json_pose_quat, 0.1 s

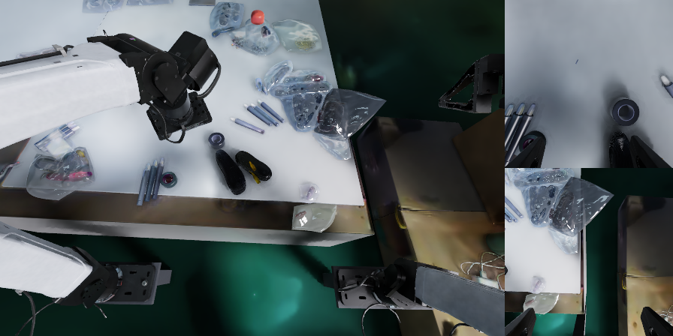R 270 -352 315, 47 1 -88, 0 -100 -1, 95. L 352 162 135, 38 19 -90, 45 -89 1, 75. Camera 33 -5 548, 44 -1 -90, 2 -100 2
{"right": {"position": [0.270, -0.352, 0.315], "rotation": [0.005, -0.970, 0.000, -0.243], "gripper": 0.095}, "left": {"position": [0.352, 0.162, 0.135], "rotation": [0.048, -0.949, -0.229, -0.213], "gripper": 0.075}}

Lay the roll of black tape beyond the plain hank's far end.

{"left": {"position": [0.349, 0.169, 0.129], "rotation": [0.054, -0.951, -0.227, -0.202], "gripper": 0.076}}
